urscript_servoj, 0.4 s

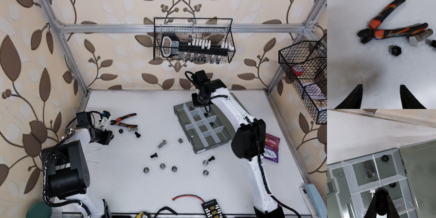R joints 23 142 140 -63 14 14, 541 -114 119, 47 -6 -88, 8 -99 11, 13. L joints 16 97 55 -21 19 32, 384 361 55, 52 -19 -83, -35 -94 0, 54. Camera -121 64 881, 63 2 -78, 1 -100 -1
servoj([0.4072, 2.4727, 2.4436, -1.1074, 0.2490, 0.2443]) # right
rq_move(220) # right
servoj([0.2764, 1.6876, 0.9617, -0.3626, 0.3237, 0.5591]) # left
rq_move(108) # left

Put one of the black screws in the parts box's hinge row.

servoj([0.3687, 2.5169, 2.4474, -1.0015, 0.2737, 0.2019]) # right
rq_move(255) # right
